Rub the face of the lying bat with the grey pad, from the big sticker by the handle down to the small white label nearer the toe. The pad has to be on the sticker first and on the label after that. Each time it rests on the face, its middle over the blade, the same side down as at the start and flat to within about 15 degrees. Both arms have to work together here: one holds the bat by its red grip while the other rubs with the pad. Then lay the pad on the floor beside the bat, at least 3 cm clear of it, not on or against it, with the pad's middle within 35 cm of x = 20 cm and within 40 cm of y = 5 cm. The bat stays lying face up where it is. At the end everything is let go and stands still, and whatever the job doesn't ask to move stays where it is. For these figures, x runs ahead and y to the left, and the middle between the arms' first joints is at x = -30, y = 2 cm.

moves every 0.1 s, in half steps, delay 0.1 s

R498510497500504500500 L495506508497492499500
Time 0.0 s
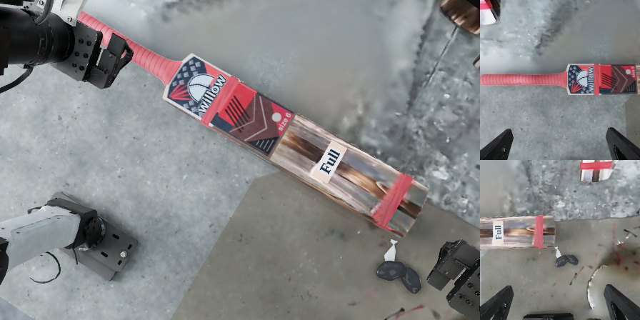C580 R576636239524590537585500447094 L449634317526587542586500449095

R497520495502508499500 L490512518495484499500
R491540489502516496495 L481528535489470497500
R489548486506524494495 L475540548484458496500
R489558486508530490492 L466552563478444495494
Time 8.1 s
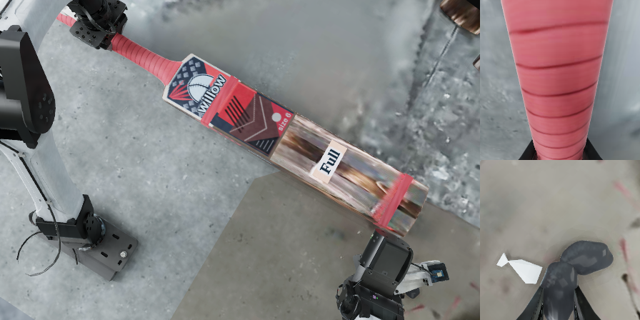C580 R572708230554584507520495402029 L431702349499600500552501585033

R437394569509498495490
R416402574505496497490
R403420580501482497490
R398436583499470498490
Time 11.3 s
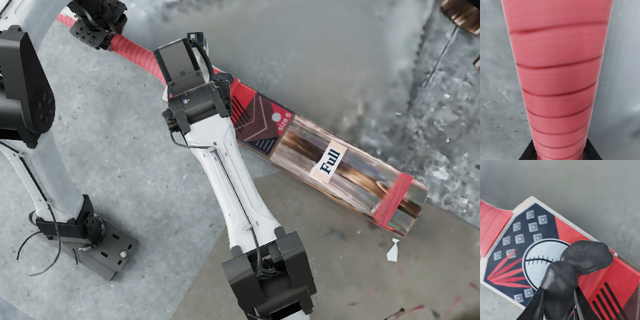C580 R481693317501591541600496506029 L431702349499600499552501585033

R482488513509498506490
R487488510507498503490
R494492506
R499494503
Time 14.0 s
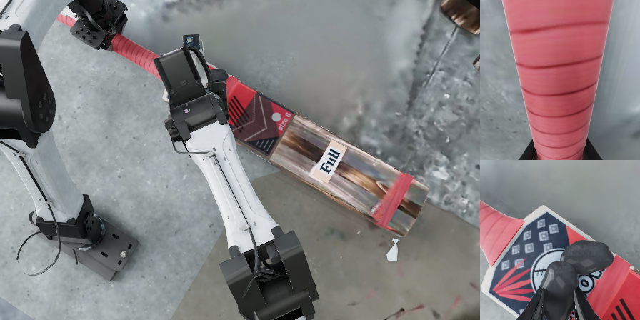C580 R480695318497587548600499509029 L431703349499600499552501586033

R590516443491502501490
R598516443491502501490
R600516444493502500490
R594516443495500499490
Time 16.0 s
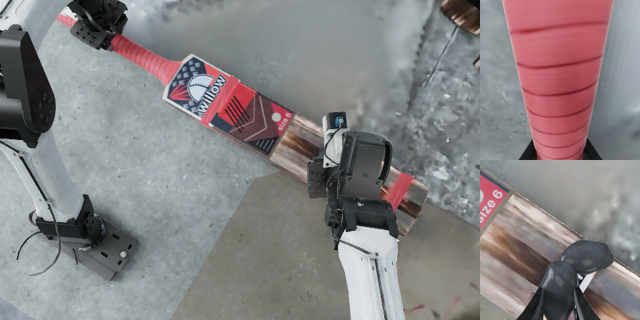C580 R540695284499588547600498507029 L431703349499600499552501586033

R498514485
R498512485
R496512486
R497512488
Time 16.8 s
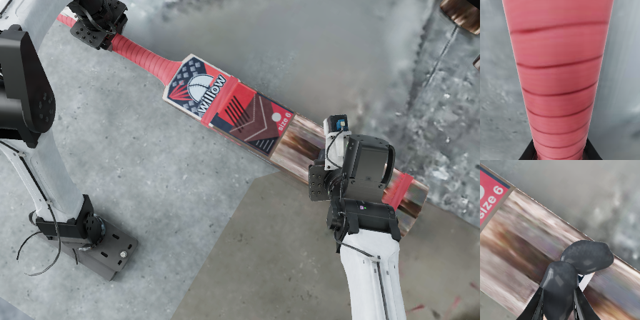C580 R540695283497588547600500508029 L431703349499600499552501586033

R498510492
R498510492
R498510492
R498508492
R498508492
R498508492
R498508492
R499506494
R499506494
R499506494
R499506494
R499506494
R499506494
R499506494
R499506494
R500506496
R500506496
R496488493
R494470490
R481450476500500500490
R470428469
R448420457511502498490
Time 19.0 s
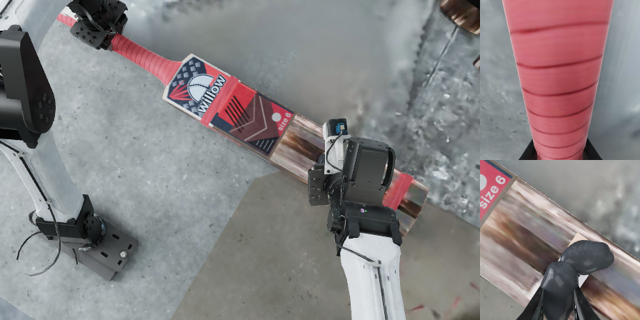C580 R539694279496590543600501508029 L431702349499600500552501586033

R434420453520502497490
R428430455528504497490
R430434465533508496490
R430450473536510497490
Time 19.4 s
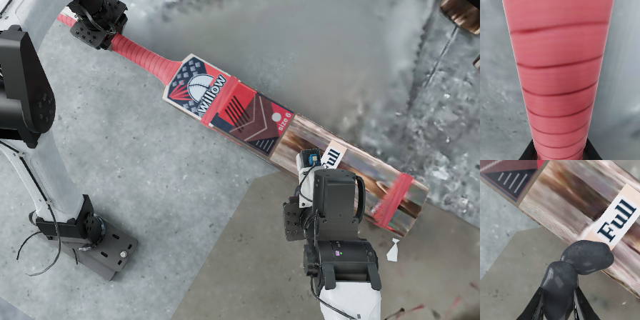C580 R526690262493592538599503512029 L431702349499600500552501586033

R430458477538512498490
R439470488539514499490
R446474500542516503490
R461478524543518505490
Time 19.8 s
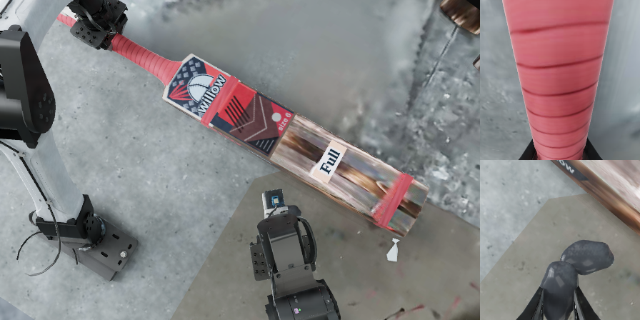C580 R513693248495592539599499515029 L431702349499600500552501586033

R469480542544518506490
R478488560543516509490
R481496572544514511490
R481498577542512512490
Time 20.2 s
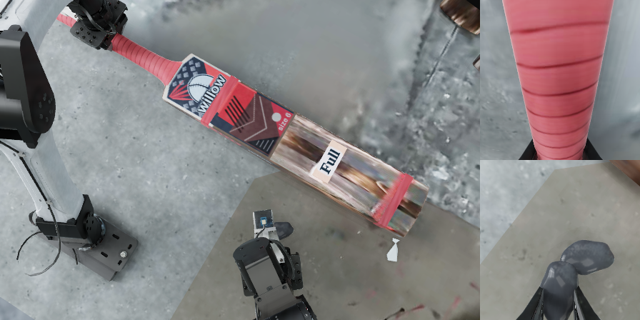C580 R511702241499592540599496512029 L431702349499600500552501586033

R476492580542508512490
R472474585543506513490
R470460586543504513490
R470452581542504515490
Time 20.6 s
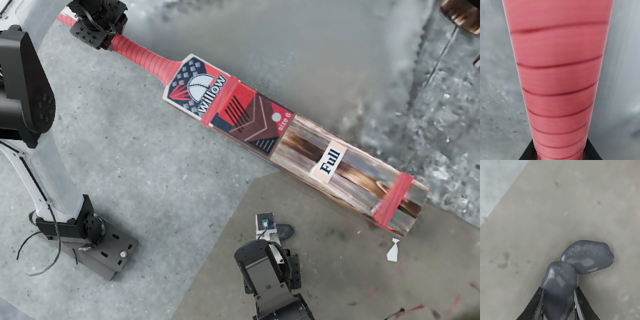C580 R512710242501591541599495510029 L431702349499600500552501586033

R474450572538504512490
R475450567535504511490
R477450566532504511490
R477450563532504511490
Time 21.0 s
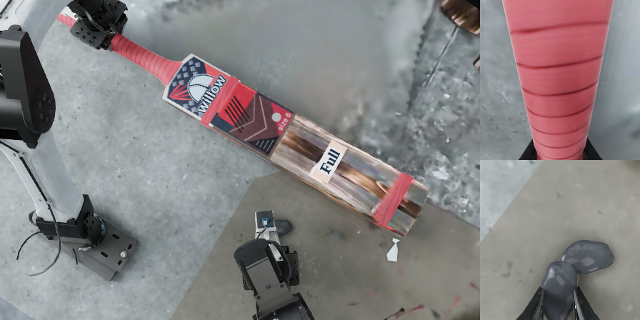C580 R512710243500590544600496509029 L431702349499600500552501586033

R477450563531502509490
R478452560530502510490
R481456554527502509490
R482460548523502507490
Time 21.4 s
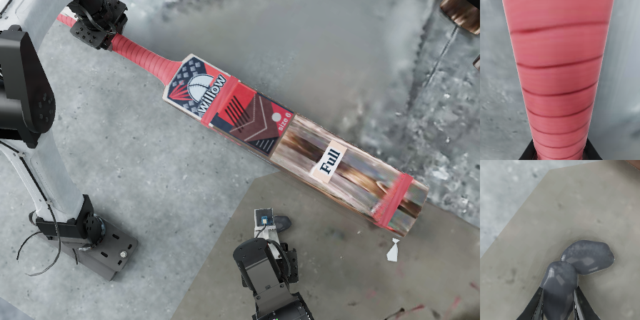C580 R511708246499588548600497508029 L431702349499600500552501586033

R487468536518502506490
R491478524512502504490
R496490509507500503490
hold
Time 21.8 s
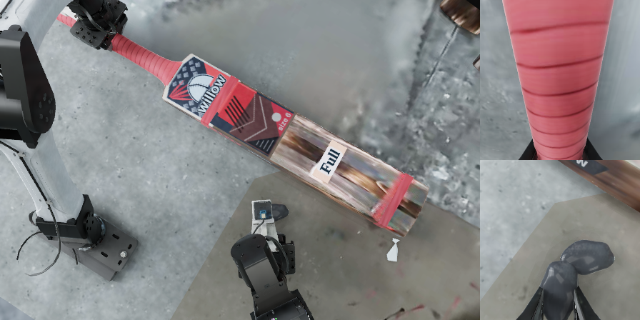C580 R509704251497583556600499507029 L431702349499600500552501586033

hold
R502504496
R501506495
R501506495
R501506495
R501506495
R501506495
R501506495
R501506495
R501518495
R501530495
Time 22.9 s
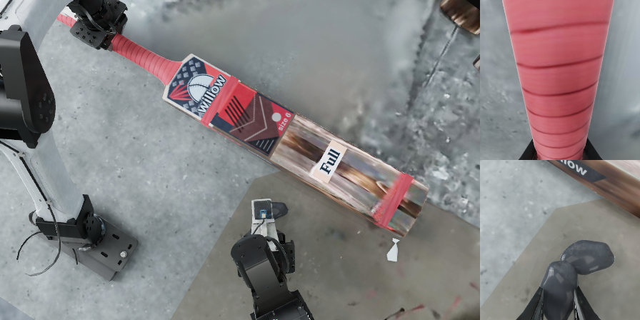C580 R508703252496582557600500507029 L431702349499600500552501586033

R501536497
R498534501
R497520507
R496512509
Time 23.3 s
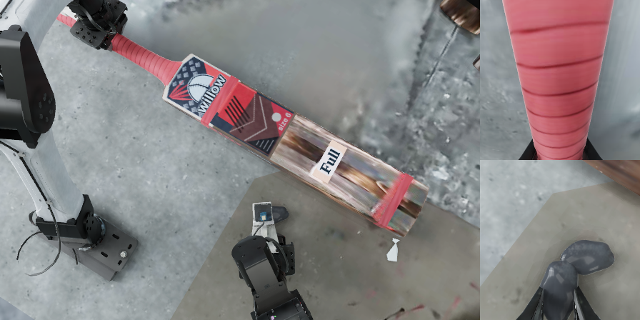C580 R509709250497584555600498507029 L431702349499600500552501586033

R495506508504500502530 L500500500500502500539
R497504507501500502530 L500500500499502498539
R498504504500500500525 L500500500500500500532
R498504501 L501500506
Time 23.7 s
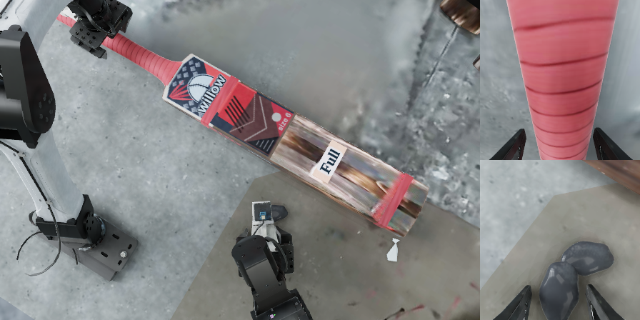C580 R509709251497583556600499507057 L431702348499600498553502585070

L502500508
L502500508
L502500508
R500486496 L501484506
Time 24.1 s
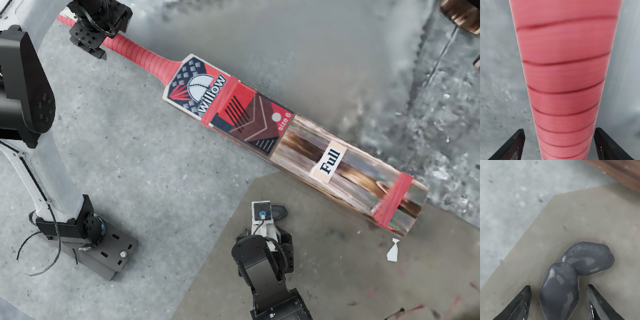C580 R509710251497583556600499507058 L430702348499600498553502585071

R501472490 L501466506
R501436478 L498424501
R502402473 L497390490
R504382467 L489366474
